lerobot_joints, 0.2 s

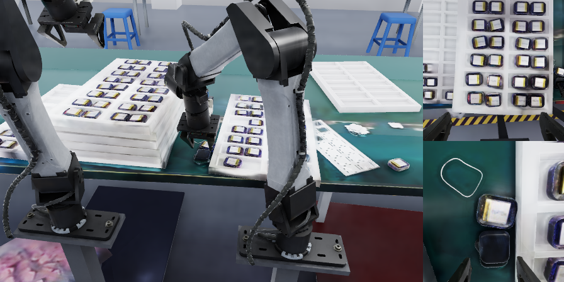R joints 43 105 68 -44 11 47, 281 -9 32, 25 -3 -97, -8 -100 1, 49. L joints 12 78 99 -84 7 12, 279 270 300, 47 -1 -88, -2 -100 0, 93. Camera -425 -130 523, 82 11 -56, 13 -99 0
{"right_j1.pos": 43.3, "right_j2.pos": 104.6, "right_j3.pos": 67.6, "right_j4.pos": -43.9, "right_j5.pos": 11.0, "right_j6.pos": 47.1, "right_grip.pos": 53, "left_j1.pos": 12.2, "left_j2.pos": 77.6, "left_j3.pos": 98.7, "left_j4.pos": -83.7, "left_j5.pos": 6.6, "left_j6.pos": 11.5, "left_grip.pos": 100}

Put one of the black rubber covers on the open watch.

{"right_j1.pos": 43.2, "right_j2.pos": 105.5, "right_j3.pos": 65.0, "right_j4.pos": -39.9, "right_j5.pos": 10.7, "right_j6.pos": 45.5, "right_grip.pos": 51, "left_j1.pos": 12.2, "left_j2.pos": 77.6, "left_j3.pos": 98.7, "left_j4.pos": -83.7, "left_j5.pos": 6.6, "left_j6.pos": 11.5, "left_grip.pos": 100}
